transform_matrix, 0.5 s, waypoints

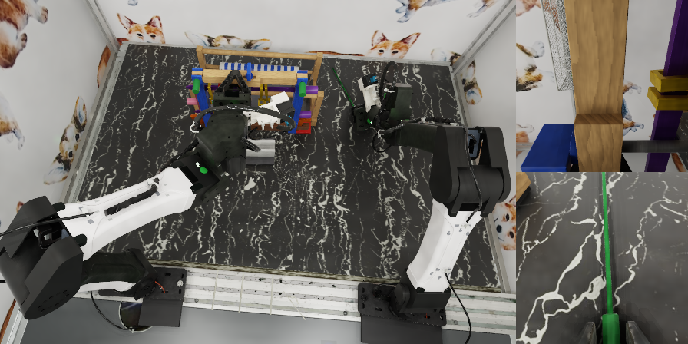R 542 -229 15, 70 28 -65, 38 -93 0, 22. L 380 109 309, 100 5 0, 0 0 -100, 20. Camera -33 35 801, 40 3 -92, 8 -100 1
right matrix: 0.605 0.376 0.702 0.542 0.248 -0.927 0.283 -0.229 0.756 0.003 -0.654 0.015; gripper: 0.022
left matrix: 0.054 0.004 0.999 0.380 -0.999 -0.002 0.054 0.109 0.003 -1.000 0.004 0.309; gripper: 0.020

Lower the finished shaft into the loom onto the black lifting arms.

right matrix: 0.602 0.376 0.704 0.543 0.248 -0.927 0.283 -0.229 0.759 0.004 -0.651 0.016
left matrix: 0.003 0.100 0.995 0.410 -0.997 -0.079 0.011 0.099 0.080 -0.992 0.099 0.407; gripper: 0.000
